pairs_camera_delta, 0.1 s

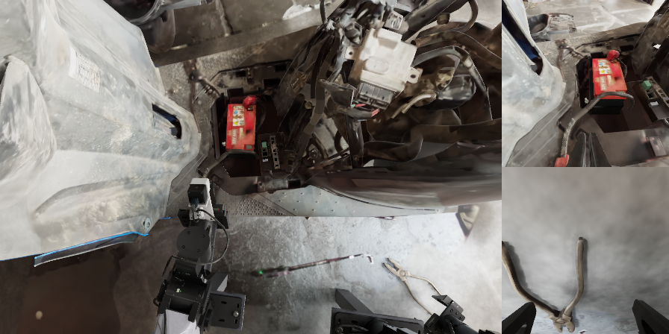R 578 470 983, -11 0 99, -67 74 -8, 92. L -94 46 690, 6 -81 58, 100 3 -6, 5. Camera 785, -6 -16 -98

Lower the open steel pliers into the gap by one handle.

R: position x=-2 y=+0 z=+0 rotation rx=+0.0 ry=-0.7 rz=+0.1 | L: position x=+0 y=+0 z=+0 grip=+1
